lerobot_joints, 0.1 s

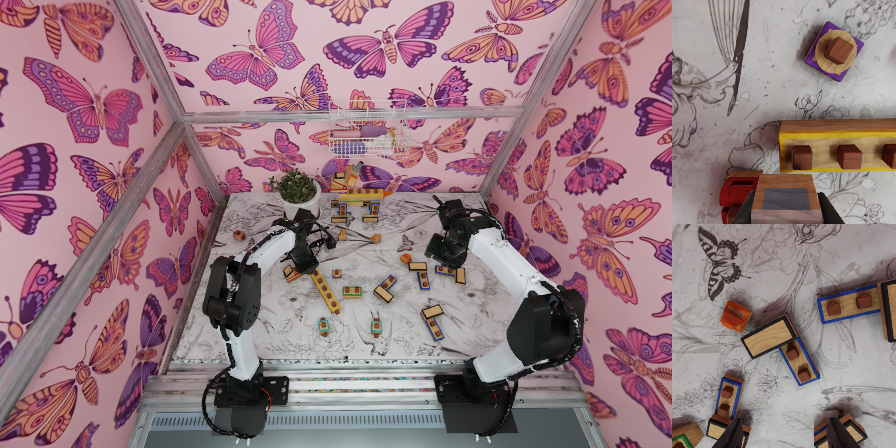R joints 10 90 77 -61 0 40, 333 -245 147, 25 5 -97, -48 -86 -16, 48. L joints -20 108 81 -55 7 42, 351 156 72, 8 -17 -98, -89 -46 1, 31. Camera -121 59 908, 62 1 -79, -1 -100 -2
{"right_j1.pos": 10.4, "right_j2.pos": 89.8, "right_j3.pos": 76.6, "right_j4.pos": -61.0, "right_j5.pos": 0.0, "right_j6.pos": 40.2, "right_grip.pos": 53, "left_j1.pos": -20.0, "left_j2.pos": 108.2, "left_j3.pos": 81.5, "left_j4.pos": -55.5, "left_j5.pos": 7.0, "left_j6.pos": 42.1, "left_grip.pos": 34}

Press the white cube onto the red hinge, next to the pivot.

{"right_j1.pos": 10.4, "right_j2.pos": 89.8, "right_j3.pos": 76.6, "right_j4.pos": -61.0, "right_j5.pos": 0.0, "right_j6.pos": 40.2, "right_grip.pos": 54, "left_j1.pos": -19.5, "left_j2.pos": 106.6, "left_j3.pos": 81.1, "left_j4.pos": -55.1, "left_j5.pos": 6.4, "left_j6.pos": 41.3, "left_grip.pos": 0}
